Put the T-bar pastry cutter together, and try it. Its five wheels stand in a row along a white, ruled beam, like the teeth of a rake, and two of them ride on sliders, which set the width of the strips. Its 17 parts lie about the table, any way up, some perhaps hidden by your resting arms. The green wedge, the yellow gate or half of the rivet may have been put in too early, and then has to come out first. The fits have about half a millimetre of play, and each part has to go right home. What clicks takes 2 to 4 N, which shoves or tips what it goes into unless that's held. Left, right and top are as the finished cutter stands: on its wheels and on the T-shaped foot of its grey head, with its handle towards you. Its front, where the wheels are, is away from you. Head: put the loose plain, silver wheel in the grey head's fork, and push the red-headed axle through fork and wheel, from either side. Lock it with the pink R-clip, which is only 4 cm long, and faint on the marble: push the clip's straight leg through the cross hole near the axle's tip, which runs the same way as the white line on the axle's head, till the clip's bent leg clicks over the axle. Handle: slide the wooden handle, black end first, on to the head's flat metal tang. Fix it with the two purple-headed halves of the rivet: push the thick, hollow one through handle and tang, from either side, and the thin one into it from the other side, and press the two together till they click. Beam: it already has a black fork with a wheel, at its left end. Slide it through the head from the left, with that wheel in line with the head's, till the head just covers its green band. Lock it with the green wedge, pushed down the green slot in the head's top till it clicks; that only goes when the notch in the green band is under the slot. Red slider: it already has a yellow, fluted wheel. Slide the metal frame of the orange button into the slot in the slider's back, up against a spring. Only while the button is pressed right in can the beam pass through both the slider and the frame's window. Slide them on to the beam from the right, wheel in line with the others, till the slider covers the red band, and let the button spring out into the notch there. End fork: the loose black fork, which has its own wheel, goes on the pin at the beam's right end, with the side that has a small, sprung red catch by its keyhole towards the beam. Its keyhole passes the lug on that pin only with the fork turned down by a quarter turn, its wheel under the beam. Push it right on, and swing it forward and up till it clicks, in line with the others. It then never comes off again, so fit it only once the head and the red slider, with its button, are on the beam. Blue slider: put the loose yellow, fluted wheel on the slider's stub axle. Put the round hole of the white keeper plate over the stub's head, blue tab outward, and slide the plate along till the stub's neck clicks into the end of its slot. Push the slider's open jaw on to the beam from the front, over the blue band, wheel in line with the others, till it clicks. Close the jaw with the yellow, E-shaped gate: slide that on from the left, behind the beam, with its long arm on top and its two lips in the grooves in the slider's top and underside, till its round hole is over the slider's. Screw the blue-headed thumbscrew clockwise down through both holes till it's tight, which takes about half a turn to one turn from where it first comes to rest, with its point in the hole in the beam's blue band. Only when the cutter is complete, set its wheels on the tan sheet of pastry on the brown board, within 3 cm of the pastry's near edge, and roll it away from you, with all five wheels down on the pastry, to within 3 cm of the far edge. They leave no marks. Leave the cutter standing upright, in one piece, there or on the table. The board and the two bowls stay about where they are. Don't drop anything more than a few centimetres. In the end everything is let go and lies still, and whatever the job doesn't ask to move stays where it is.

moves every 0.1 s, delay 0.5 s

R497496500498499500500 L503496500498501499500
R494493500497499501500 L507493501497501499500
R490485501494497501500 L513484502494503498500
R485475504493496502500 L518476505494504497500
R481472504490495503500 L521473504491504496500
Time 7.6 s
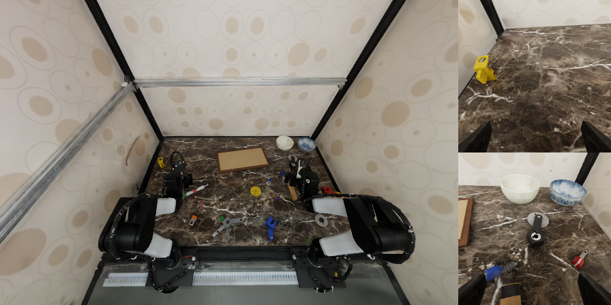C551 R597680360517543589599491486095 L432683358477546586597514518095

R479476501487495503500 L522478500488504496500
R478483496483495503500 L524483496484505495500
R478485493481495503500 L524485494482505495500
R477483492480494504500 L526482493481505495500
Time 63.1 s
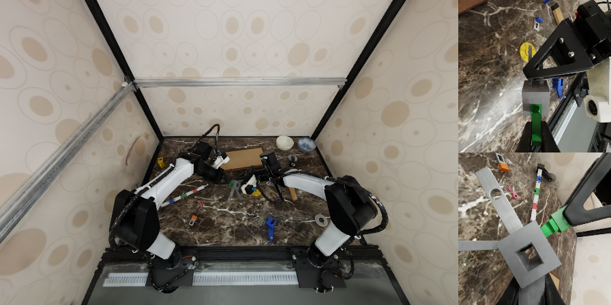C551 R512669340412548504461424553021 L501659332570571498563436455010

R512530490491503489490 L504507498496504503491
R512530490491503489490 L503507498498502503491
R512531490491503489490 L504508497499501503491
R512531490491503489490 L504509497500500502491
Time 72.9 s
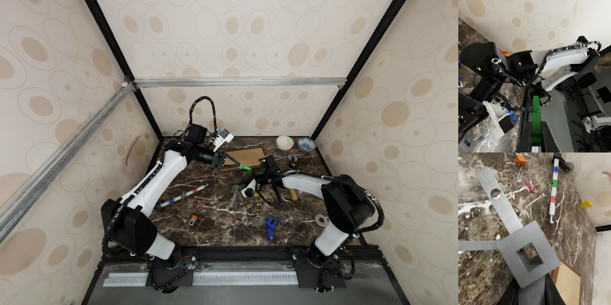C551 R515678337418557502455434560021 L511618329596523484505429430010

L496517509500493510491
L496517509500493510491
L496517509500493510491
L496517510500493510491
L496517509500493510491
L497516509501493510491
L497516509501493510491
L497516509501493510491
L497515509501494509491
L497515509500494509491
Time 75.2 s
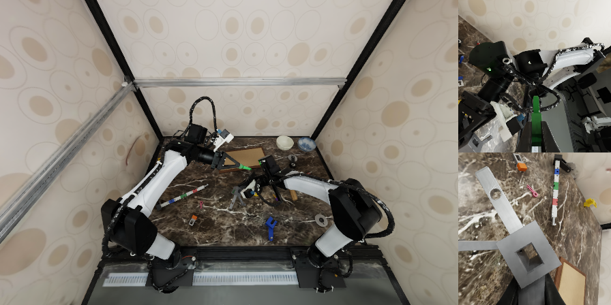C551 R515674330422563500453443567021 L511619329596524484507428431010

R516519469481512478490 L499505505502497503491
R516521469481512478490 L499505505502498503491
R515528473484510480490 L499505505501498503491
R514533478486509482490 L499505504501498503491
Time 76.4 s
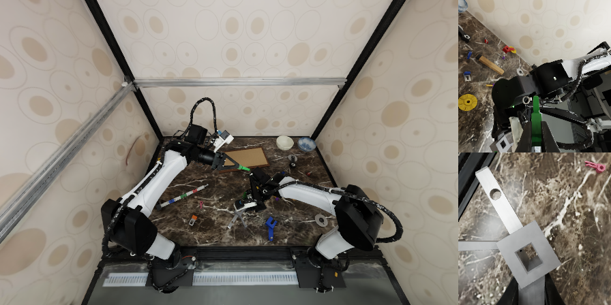C551 R521685309451585482460496592021 L511621330595528487512428431010

R507524496498499494490 L500504506502497502491
R508525495498499494490 L500504506502497502491
R508524494498499494490 L499505506502497503491
R509521494498499494490 L499505505501498503491
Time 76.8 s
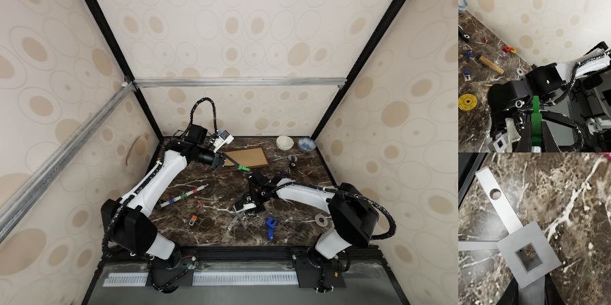C551 R521689309452586482461498592021 L511621329595529487512428431010

R508519494498499494490 L499506505501498503491
R508518494498499494490 L499505505501498503491
R509518493498499494490 L499505505501498503491
R509518493498499494490 L500505505501498503491
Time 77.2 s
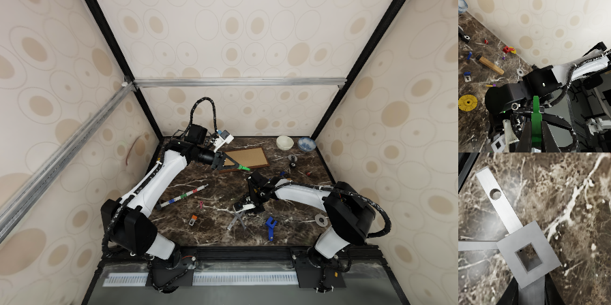C551 R521692309452586482461498592021 L511621330595528487512429431010

R510518493498499494490 L500505505502498502491
R509517493498499494490 L500505505502498502491
R509517493498499494490 L499505506502498502491
R509516493498499494490 L499505506502498502491
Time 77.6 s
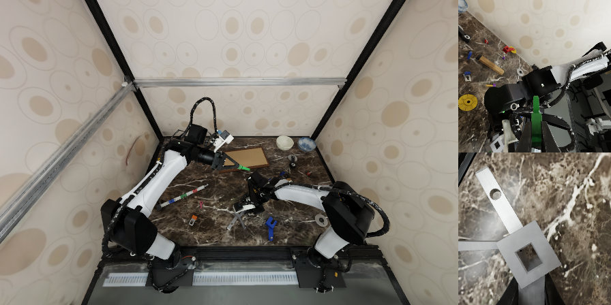C551 R520692309451586483461497592021 L511621330595529487512429431010

R509516493497499494490 L499505505502498502491
R509516493497499494490 L500505505502498502491
R509516493497499494490 L500505505502498502491
R509516493497499494490 L500505505502498502491
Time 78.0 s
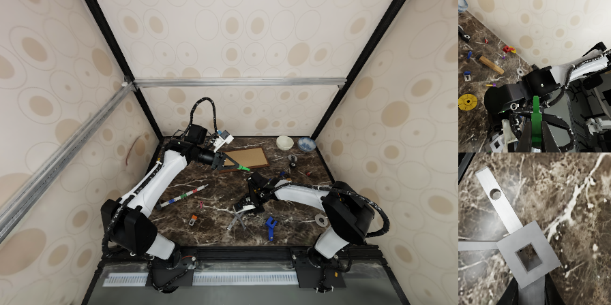C551 R520692309451586483461497592021 L511621330595529487512428431010

R509516493497499494490 L500505505502498502491
R509516493497499494490 L500505505502498502491
R509514494498499494490 L500505504501498502491
R507510495499499495490 L499505503
R504504497 L499504502
R502503497 L499503501
R502503497 L500502501
R502502498 L500502501
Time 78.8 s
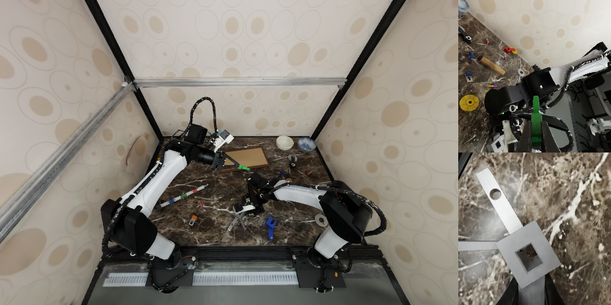C551 R522695308454587481461500592021 L511621330595529488513430430010

R502502498 L500502500
R503502498 L500502501
R503502498 L500502501
R502502498 L499502501
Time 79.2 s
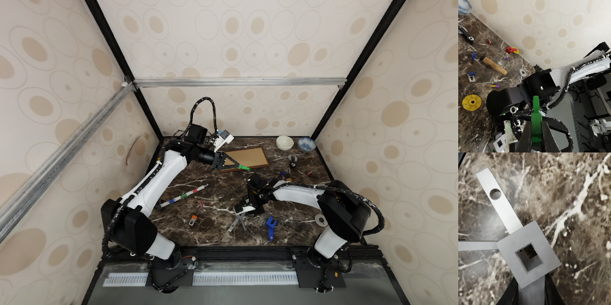C551 R522696308455587481461500592021 L511621331595530489514430430010

R502502498 L499502500
R502502498 L500502500
R502502498 L500502500
R502504498 L500502500
R502506498 L499502501
R501507498 L499502501
R501507499 L499502500
R500507500 L500502500
R500507500 L500502500
R499505501 L500502500
R499503501 L500502500
R498501502 L500502500
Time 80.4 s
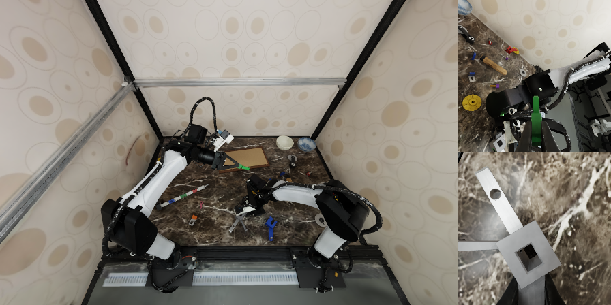C551 R523698307457588480461502592021 L511621331595530489514430430010

R499501501 L499502501
L499502501
L499502500
L500502500
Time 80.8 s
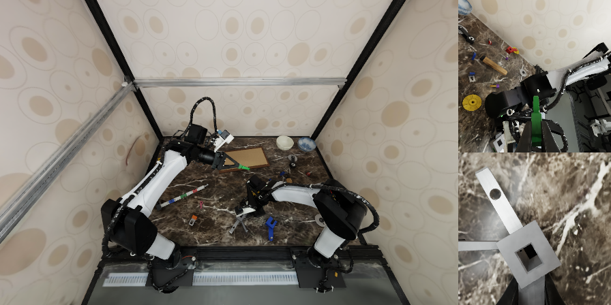C551 R523699307457588480461502592021 L511621331595530489514430430010

L500502500
L500502500
L500502500
L499502500
L499502500
L500502500
R500500500500500500514 L500502500
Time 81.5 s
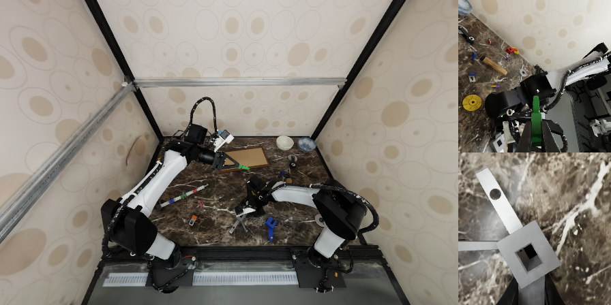C551 R523699307457588480460501592021 L511621331595530489514430430010

R500500500500500500511 L500502500
R500500500500500500509 L499502500
L499502500
hold
hold
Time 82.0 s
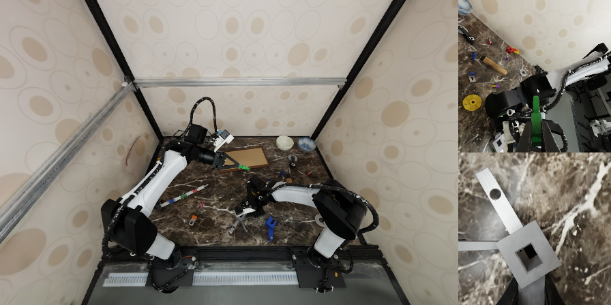C551 R523699307457588480460501592021 L511622331595530489514430430010

hold
hold
hold
hold
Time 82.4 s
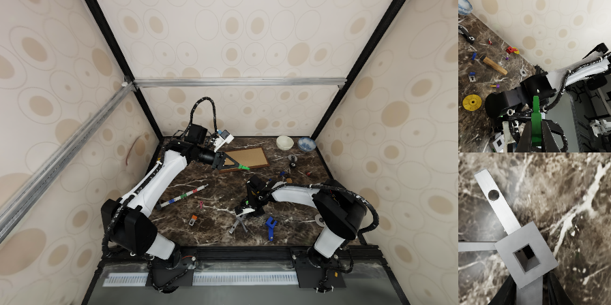C551 R522699308456588481460500592031 L511622331595530489514430430010

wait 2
R502494500 L491506505502498502491
R504489501 L481511510505496503491
R507482502 L471517516508494504491
R507475505 L465520519510493505491
R506468507 L463521519512494505491
R504473508502501502500 L475514512510497504491
R509472510501504501500 L475515512510497504491
R515471511500507499500 L473517514511497504491
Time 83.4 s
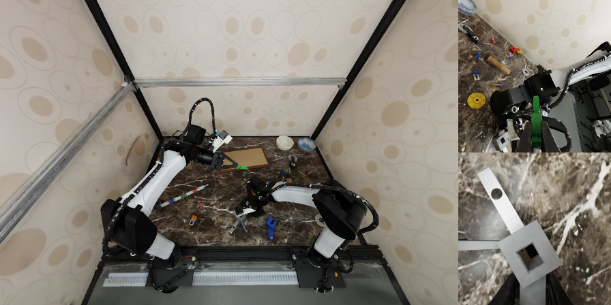C551 R524699306458588479459503591031 L506625333594532493518432429010

R519466515500509499500 L466522518511495504491
R514471512500507500500 L474517514508496504491
R515477512499510499500 L476518514509496504491
R519483512498513497500 L474519515510496504491
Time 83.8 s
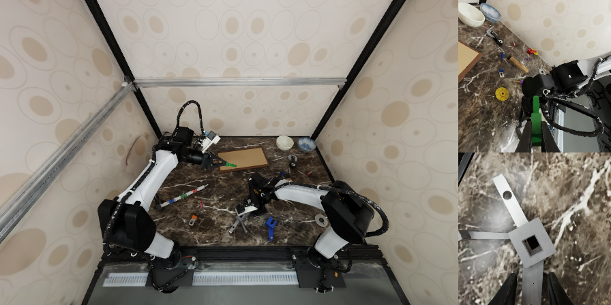C551 R525694307458588479459502591031 L497629339593537503526440424010

R522483516498517496500 L467522519512495504491
R516483514500514497500 L474515517510496504491
R515484515500514497500 L475516518511497504491
R517485516499515497500 L474518518512497504491
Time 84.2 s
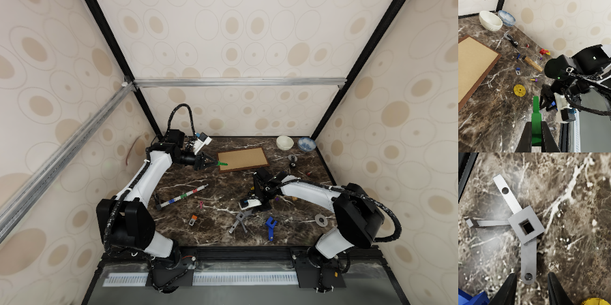C551 R529687311457588482466503594031 L488635343591540511533448421010

R521485519499518497500 L466523521512495504491
R516486516500514498500 L474517517510496504491
R515486515500514497500 L475517518511496504491
R515487516500516497500 L474517519512496504491
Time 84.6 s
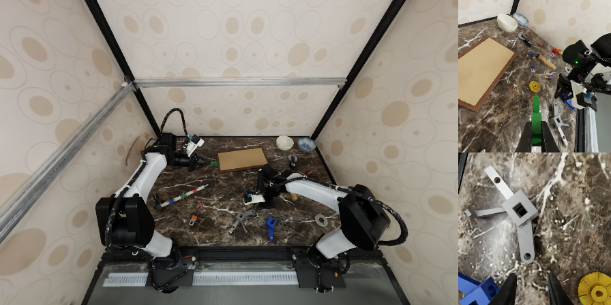C551 R534685313459590484477507597031 L479640348589542520539455420010

R519487519500519496500 L467522522512495505491
R515488515501515497500 L474517518510496504491
R515487515501515497500 L475517518511496504491
R516487516500516497500 L474517518512496504491
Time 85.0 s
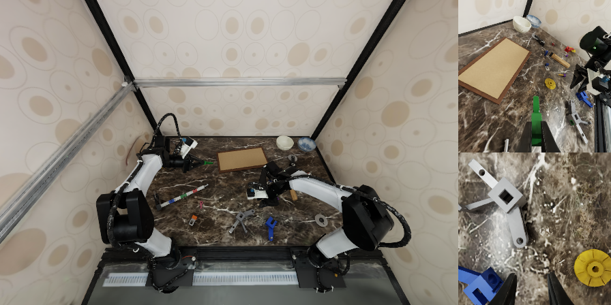C551 R539685317460591487491510599031 L470646352586543528545463419010

R520487520500518497500 L466522522512495505491
R516487517501515498500 L473517518510496504491
R516489515500515497500 L474517518510496504491
R516490515500516497500 L474518518511496505491
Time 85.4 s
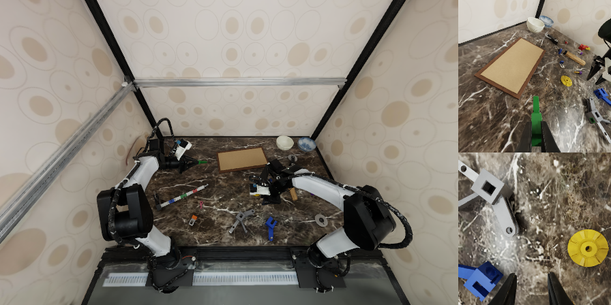C551 R544684320463592490505512599031 L462653357582544536551471419010

R519489518500518496500 L467523522512495505491
R516490516501514497500 L474519517510496504491
R516491515500515497500 L475519517510496504491
R517492516499516496500 L474520518512496505491
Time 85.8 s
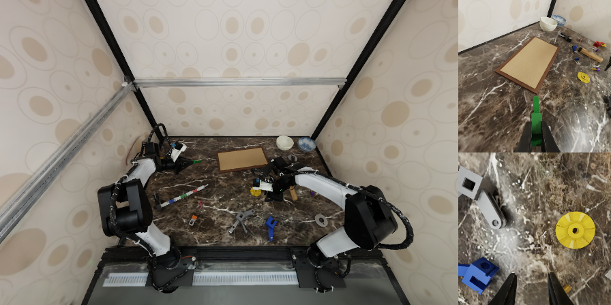C551 R548684324464593493518514597031 L453659361579543544556480420010

R520492518499519495500 L468525521512495505491
R516493515499515496500 L475520516509496504491
R517496514498515496500 L478521515509497504491
R519498514498516496500 L479523515510497504491
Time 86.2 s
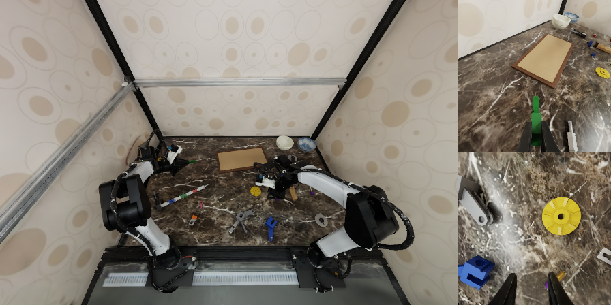C551 R553683327467594497531514594031 L445666366574542552561487422010

R522497517498519495500 L475531516510497504491
R525497521498523494500 L479536511508497503491
R528496523497525493500 L485533508507499503491
R531497525496528493500 L492523506506500503491
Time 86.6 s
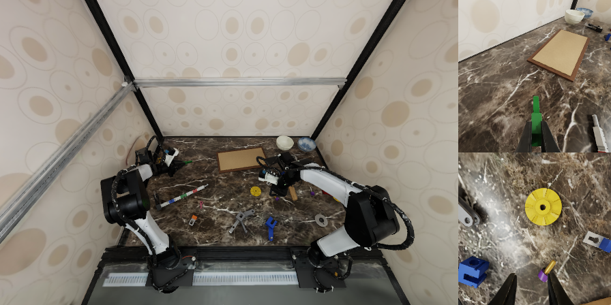C551 R557682330470595500544514589031 L438673370570541558565495425010

R532498524496529492500 L494517506506501502491
R532499523496529492500 L495509504505500502491
R532499522496529492500 L496505503504500501491
R533499522496529492500 L497502501
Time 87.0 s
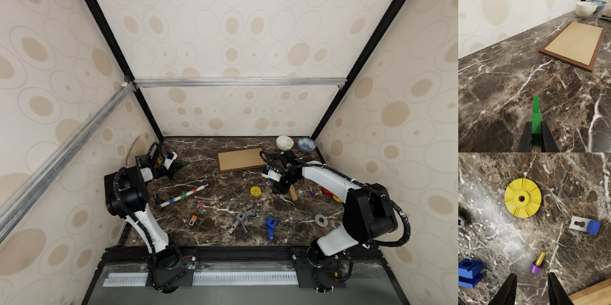C551 R563683335474597502560514579031 L432685373567540562568499427010

R533499522496529492500 L497501502
R533499521496529491500 L497502501
R532499520496528492500 L498502500
R525498514497522493500 L498502500
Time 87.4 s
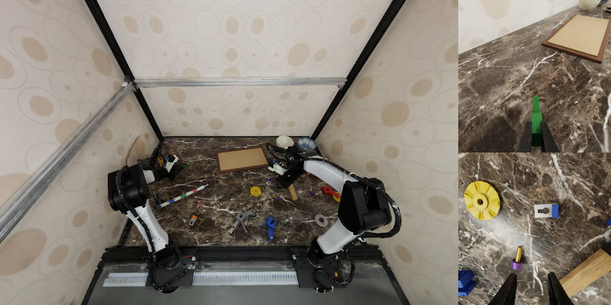C551 R571683342482598503579513559031 L431689374567539563568503427010

R523498512497520494500 L498503500
R521498510498518494500 L498502500
R521498511498517495500 L498503500
R519498509498515495500 L498503500
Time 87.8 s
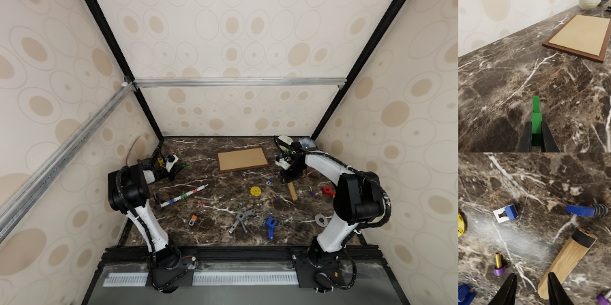C551 R579684349489599503593509536031 L431689374567539564568504427010

R516497508499512496500 L498502500
R515497507499511496500 L498503500
R515497507499510496500 L498503500
R516497508499511496500 L498503500
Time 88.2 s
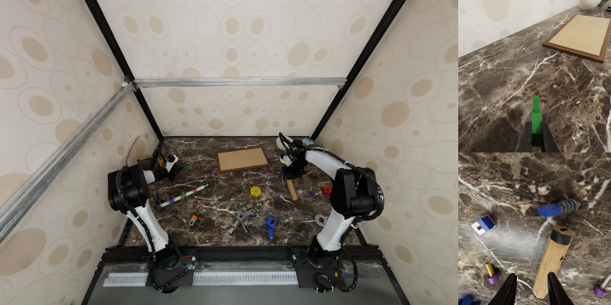C551 R583685352494600501598506521031 L431689374567539564568504427010

R516498507499511496500 L498503500
R514497505499508496500 L498503500
R511497503500506497500 L498502499
R509496503500505497500
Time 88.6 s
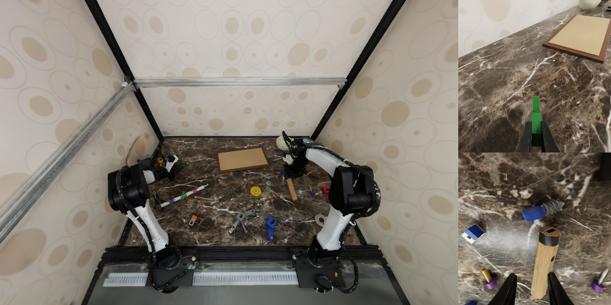C551 R586685354496600500599504513031 L431689374567539564568504427010

R509496503500504498500
R509496503500504498500
R509496503500503498500
R508497503501503498500
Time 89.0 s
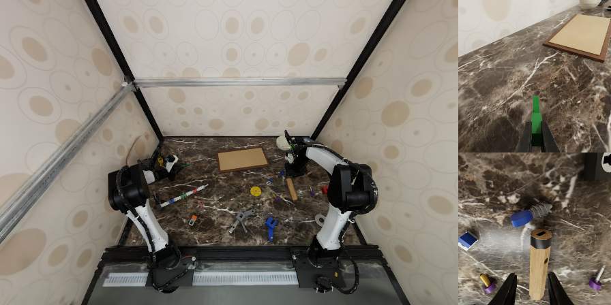C551 R588686355497600499600503507031 L431690374566539564568504427010

R508497503501503498500
R508497503501503498500
R508497503501503498500
R508497503501503498500
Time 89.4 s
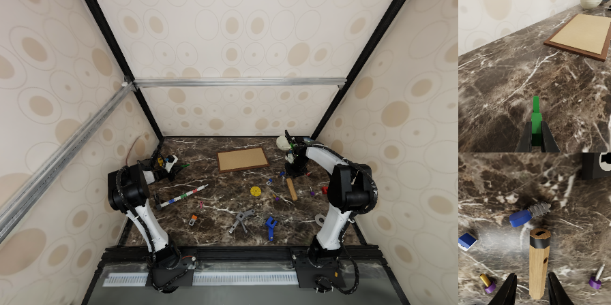C551 R588686355498600499600503506031 L430690374566539564568504427010

R507497503501503498500
R505497503
R503497502
R502498501
R501498501
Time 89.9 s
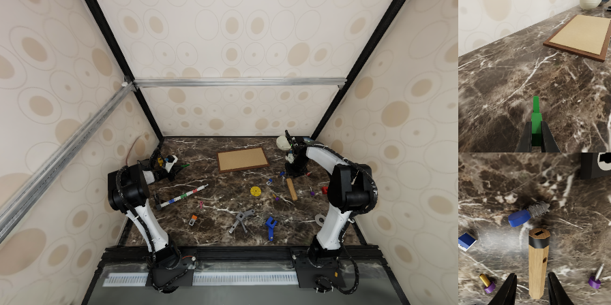C551 R589686355498600499600502505031 L431689374567538564568504427010

R501498501
R501498501
R501498501
R501498501
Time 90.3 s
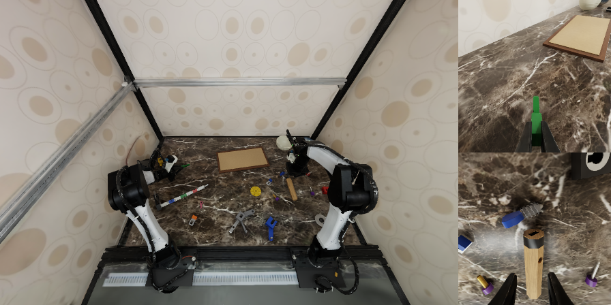C551 R590685355499600500600501503031 L431689374567538564568504427010

R501498501
R501498501
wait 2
L500502500
L500504500
L499506501
L499507500
L499506501
L499505501
L500503501
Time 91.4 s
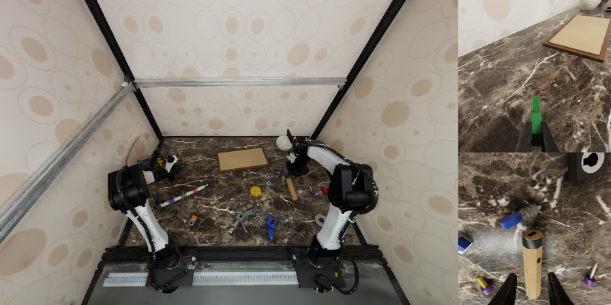C551 R590685355499600500600501503031 L431690374567538564568504427010

hold
hold
hold
hold
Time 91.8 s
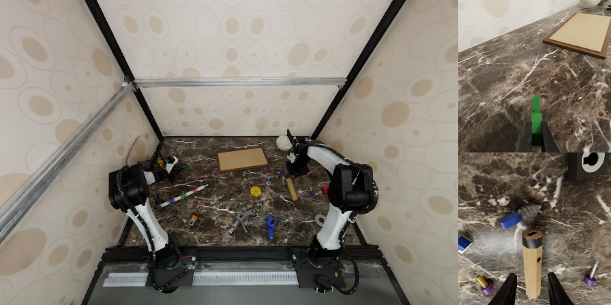C551 R590685355499600500600501503031 L430692374567538564568503427010

L500500500500500500514
L500500500500500500511
L500500500500500500508
hold
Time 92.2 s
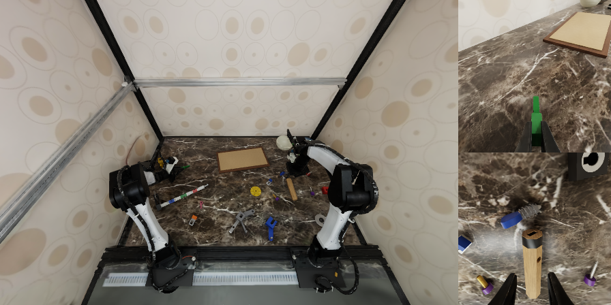C551 R590685355499600500600501503031 L430692374567538564568504427010

hold
hold
hold
hold
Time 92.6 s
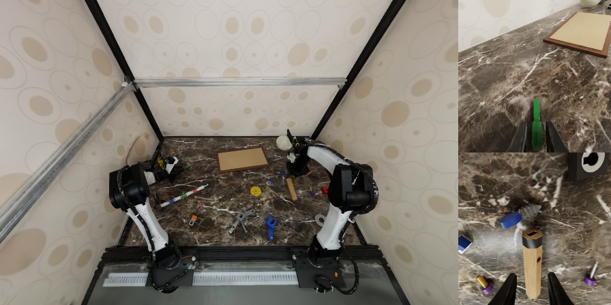C551 R590685355499600500600501503031 L430692374567538564568504427021

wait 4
L496497498
L492494495500499501500
L485489491499498502500
L480482489500498503500
L477475487501498505500
L476469488502498506500
L477466489502498506518
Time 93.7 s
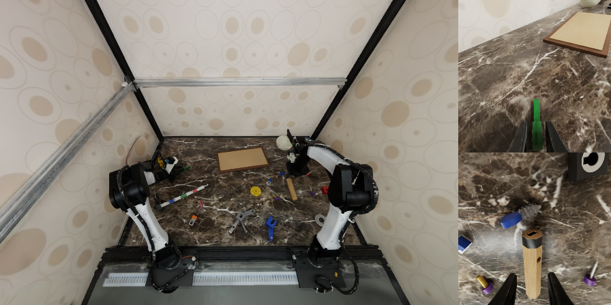C551 R590685355499600500600501503031 L430693374566538564568505427020

L478466488502498505518
L486459480497494505510
L493451472493491504500
L507452467488487505500
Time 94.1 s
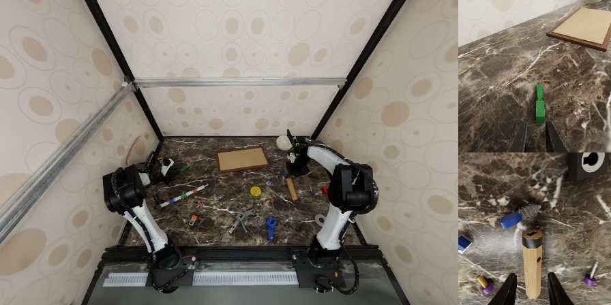C551 R590685355499600500600501503031 L422690369563541566571505429020

L515461464484483504500
L521478463480480503500
L523487466478478502500
L525492469478477502500
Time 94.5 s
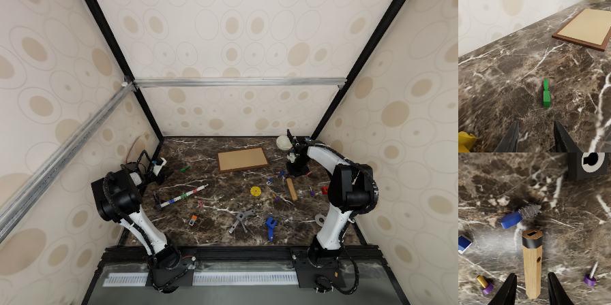C551 R590685355499600500600501503031 L417680364558543569574508433038

L522494469478475503500
L521498469478474503500
L519501468478473503500
L519504468478472504500
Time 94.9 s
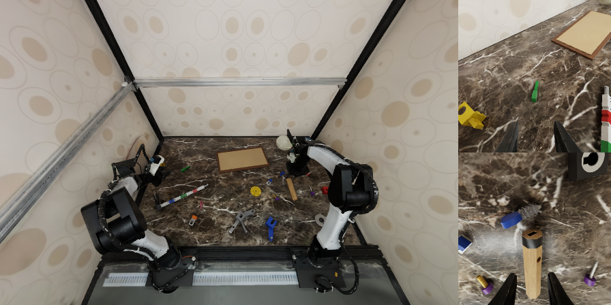C551 R590685355499600500600501503031 L423668353545554571582506443038

L518507467478471504500
L517509467479471505500
L514511466480470506500
L512513467481469507500
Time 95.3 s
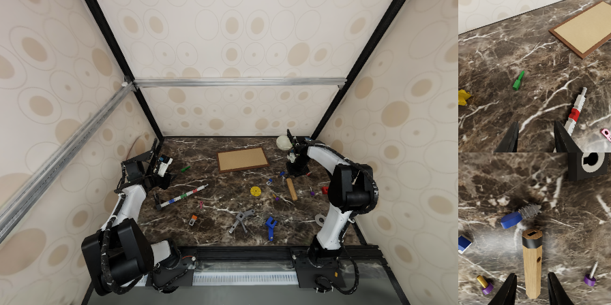C551 R590685355499600500600501503031 L433664345532567567591500458038

L511514467482469507500
L510515470483469508500
L509514472485469509500
L508518476486470509500
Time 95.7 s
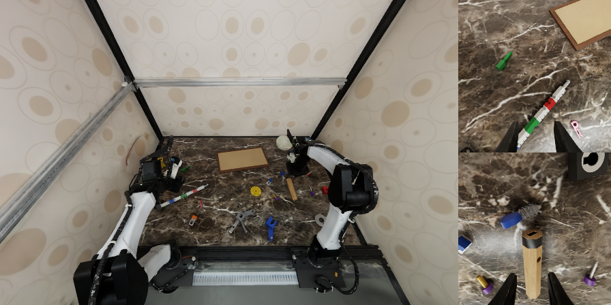C551 R590685355499600500600501503031 L445666337518580557597496474038

L507517481489471509500
L500510488494475508500
L496510495498480507500
L494509500502484506500
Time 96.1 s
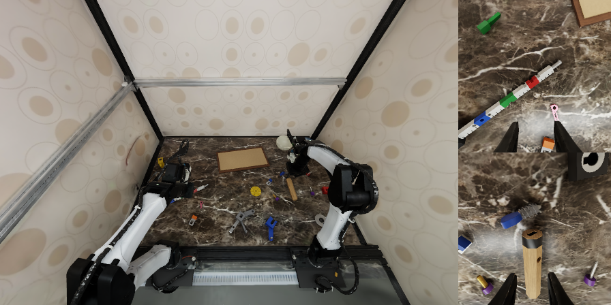C551 R590685355499600500600501503031 L455673327505591540600498493038

L495511502502488506500
L496513502502491505500
L495511503502492505500
L495507504503494505500
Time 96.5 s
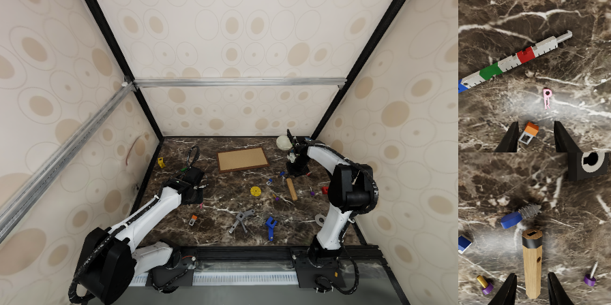C551 R590685355499600500600501503031 L459681320493596526599504512038

L496505504504495505500
L495504504504496505500
L493504504504497505500
L492504505504497505500
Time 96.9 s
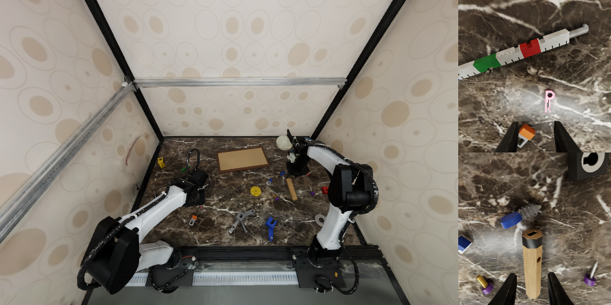C551 R590685355499600500600501503031 L460686320490597522598506520038

L491502505504497505500
L492500505504498505500
L492497505504498505500
L492497503503498506500
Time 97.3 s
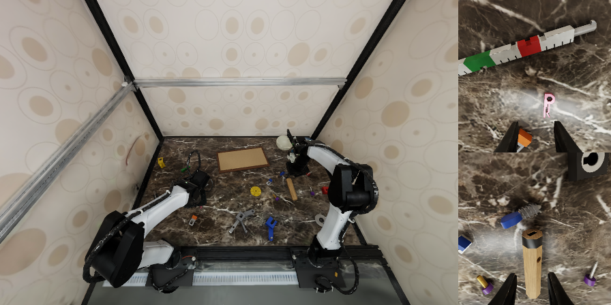C551 R590685355499600500600501503031 L460689320490597522597506522038

L492497502503498506500
L492496502503498506500
L491496503503498506500
L491496503503498506500
